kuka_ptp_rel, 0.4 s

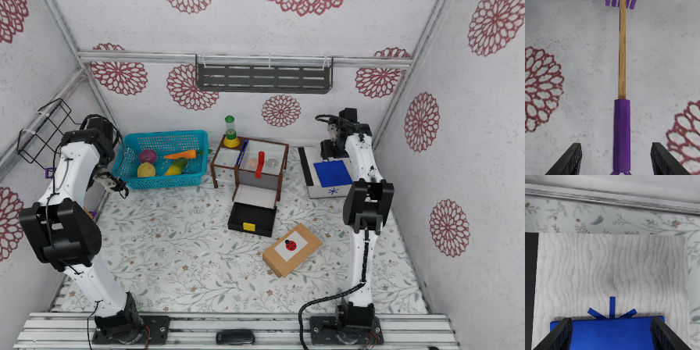R joints -4 138 136 -60 -5 -10, 577 -331 142, 49 5 -87, 12 -99 1, 63. L joints 12 107 104 -72 -48 108, 361 505 243, 4 76 -65, -100 2 -3, 56. Camera -147 -51 881, 64 -1 -77, 0 -100 2

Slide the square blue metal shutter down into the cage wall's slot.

R: PTP_REL {A1 0.03, A2 1.35, A3 -2.01, A4 2.34, A5 0.31, A6 -0.06}
R: GRIP(64.0)
L: PTP_REL {A1 3.84, A2 2.46, A3 1.90, A4 2.02, A5 0.54, A6 2.36}
L: GRIP(55.8)
